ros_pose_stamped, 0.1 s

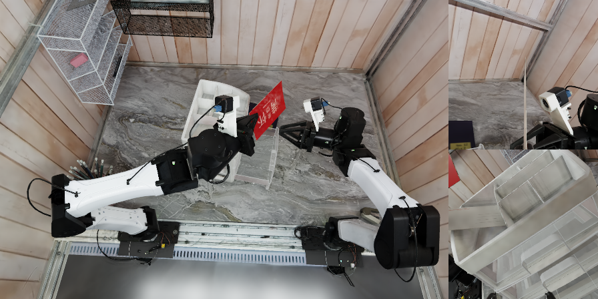R 272 -119 236, 25 96 -13, 78 -28 -57, 32. L 216 -12 380, 80 -59 -7, -52 -76 40, 2. Camera -166 42 934, 47 2 -88, 4 -100 0
right_pose: {position: {x: 0.2721, y: -0.1187, z: 0.2362}, orientation: {x: -0.705, y: -0.260, z: -0.378, w: 0.541}}
right_gripper: {position: 0.0316}
left_pose: {position: {x: 0.2156, y: -0.0125, z: 0.3803}, orientation: {x: 0.726, y: -0.082, z: 0.592, w: 0.340}}
left_gripper: {position: 0.0015}

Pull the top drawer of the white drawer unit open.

right_pose: {position: {x: 0.2806, y: -0.1081, z: 0.1898}, orientation: {x: -0.654, y: -0.456, z: -0.432, w: 0.422}}
right_gripper: {position: 0.0310}
left_pose: {position: {x: 0.2076, y: -0.0001, z: 0.3850}, orientation: {x: 0.690, y: -0.258, z: 0.657, w: 0.161}}
left_gripper: {position: 0.0000}
